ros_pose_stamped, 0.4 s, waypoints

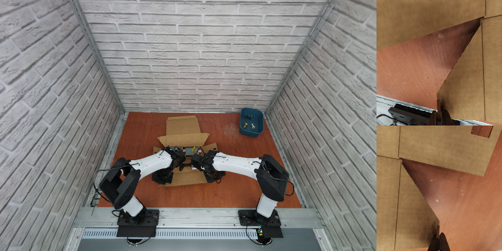R 191 -104 68, 14 -32 -94, 29 -89 35, 3. L 157 213 68, -11 38 -92, -16 -92 -36, 3. Camera -124 64 901, 63 -1 -78, 0 -100 1
right_pose: {position: {x: 0.1910, y: -0.1045, z: 0.0675}, orientation: {x: 0.971, y: 0.158, z: 0.045, w: 0.174}}
right_gripper: {position: 0.0027}
left_pose: {position: {x: 0.1572, y: 0.2131, z: 0.0677}, orientation: {x: -0.977, y: 0.069, z: 0.071, w: 0.188}}
left_gripper: {position: 0.0030}

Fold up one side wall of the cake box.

right_pose: {position: {x: 0.1948, y: -0.1026, z: 0.0687}, orientation: {x: 0.964, y: 0.186, z: 0.047, w: 0.181}}
right_gripper: {position: 0.0000}
left_pose: {position: {x: 0.1650, y: 0.2126, z: 0.0707}, orientation: {x: -0.975, y: 0.089, z: 0.059, w: 0.196}}
left_gripper: {position: 0.0000}
